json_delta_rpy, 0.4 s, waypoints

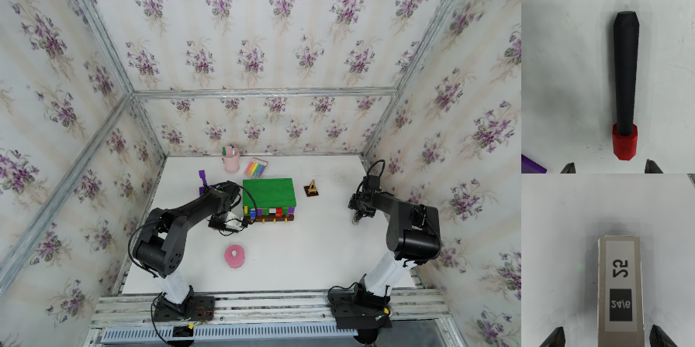R 382 -421 28, 38 -22 -90, -50 -87 1, 65. L 308 212 51, 17 20 -96, -97 22 -13, 49. Camera -118 48 884, 64 -2 -77, -2 -100 0

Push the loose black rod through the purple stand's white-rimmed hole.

{"right": {"position": {"x": 0.2, "y": 1.2, "z": 21.2}, "rotation": {"roll": 0.3, "pitch": -0.6, "yaw": 0.2}, "grip": 0.68}, "left": {"position": {"x": -7.6, "y": 2.9, "z": -6.2}, "rotation": {"roll": 1.5, "pitch": 3.6, "yaw": 0.6}, "grip": 0.52}}
